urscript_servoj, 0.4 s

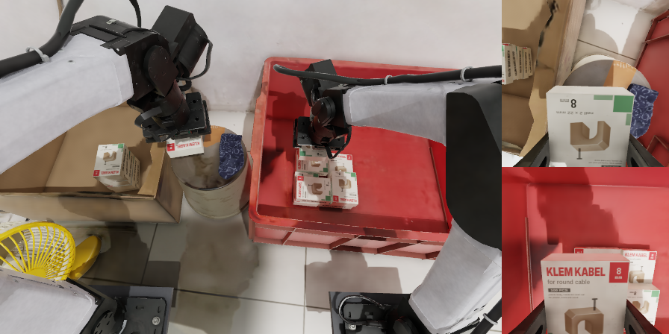R joints 20 116 69 -29 7 21, 390 -138 153, 28 -2 -96, -3 -100 1, 65. L joints -23 97 76 -59 -7 -35, 327 144 284, 23 3 -97, 22 -98 2, 65. Camera 46 6 730, 43 1 -90, 3 -100 0
servoj([0.3515, 2.0214, 1.2034, -0.4999, 0.1257, 0.3690]) # right
rq_move(74) # right
servoj([-0.3986, 1.6849, 1.3316, -1.0253, -0.1142, -0.6073]) # left
rq_move(74) # left

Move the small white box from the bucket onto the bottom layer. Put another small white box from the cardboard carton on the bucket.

servoj([0.3387, 2.1160, 1.1531, -0.3567, 0.1291, 0.3818]) # right
rq_move(106) # right
servoj([-0.4429, 1.7190, 1.2811, -0.9570, -0.1606, -0.6911]) # left
rq_move(105) # left
